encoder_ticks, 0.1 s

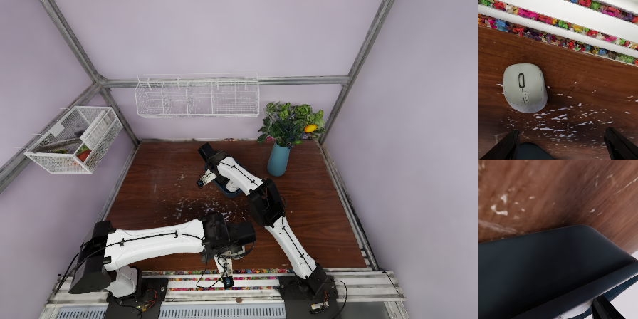R joints 40 147 136 -54 14 -94, 483 42 54, 47 5 -88, 66 64 39, 57. L joints -74 100 81 -71 -10 90, 112 5 110, 14 5 -99, -26 97 1, 86. Camera -46 -59 798, 63 0 -78, -1 -100 0
2499,3719,3593,1430,2210,979,57,1202,3190,2970,1242,1938,3073,86

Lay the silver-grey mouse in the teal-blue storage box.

2499,3719,3590,1436,2208,987,70,1202,3190,2970,1242,1938,3073,86
